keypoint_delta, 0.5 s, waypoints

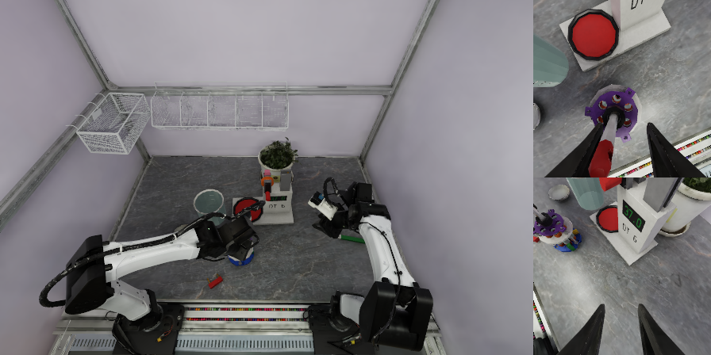R 184 715 402, -53 76 38, 58 -1 82, 44. L -89 761 336, 20 90 40, 91 -1 -42, 55. Camera 886, 0 77 64, 100 0 0

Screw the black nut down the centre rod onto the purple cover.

R500499501502501503497501496 L545496511399496576397496436
